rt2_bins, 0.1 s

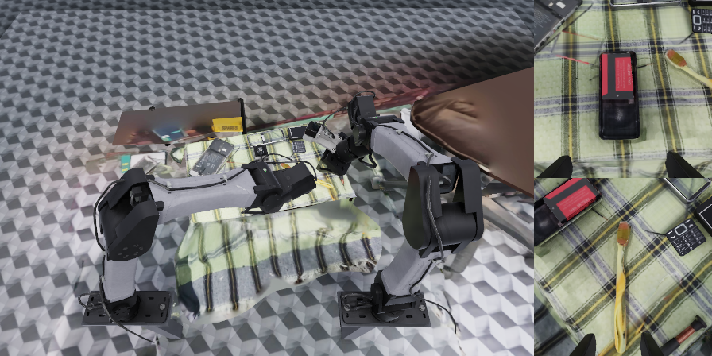R 361 -184 106, 25 46 -85, 88 -47 0, 35. L 280 -22 103, 60 10 -79, 17 -99 0, 70. Camera -156 -50 846, 53 2 -85, 1 -100 -2

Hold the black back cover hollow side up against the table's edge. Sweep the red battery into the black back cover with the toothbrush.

0 128 128 128 128 128 128 158 128 128 128 128 128 128 62
